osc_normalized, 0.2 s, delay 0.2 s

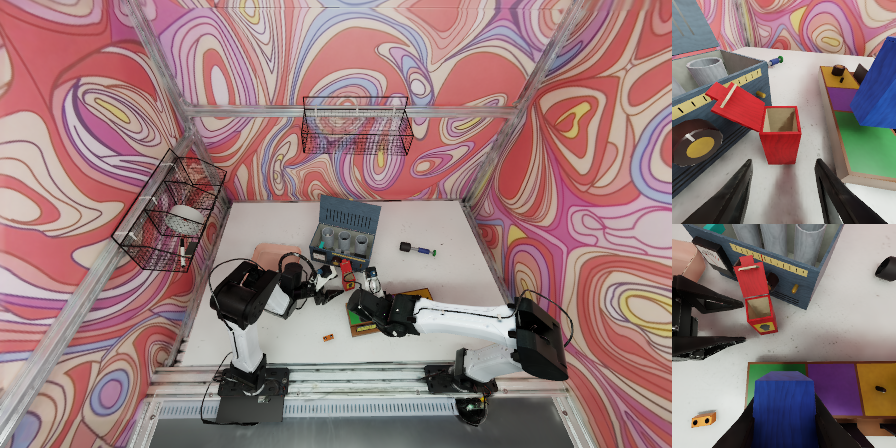R 206 -41 109, 62 13 -77, 17 -98 -3, 37. L 288 56 51, 31 -90 -31, -94 -33 0, 56. Camera -121 64 886, 64 -1 -77, -1 -100 0

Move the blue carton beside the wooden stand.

[0.003, 0.002, 0.002, 0.000, 0.000, 0.000, 0.53, 0.000, 0.000, 0.000, 0.000, 0.000, 0.000, -0.25]
